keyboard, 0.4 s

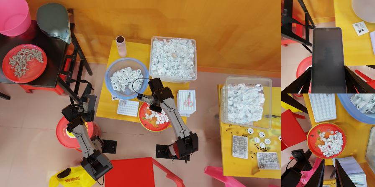R 92 1071 259, -8 100 2, 30 0 95, 26. L -325 1164 248, 6 84 54, 98 4 -17, 75. Camera 1238, 1 96 30, 100 -1 0

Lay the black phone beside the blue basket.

L> d69 f22 w45 k2 e4 l1 x15
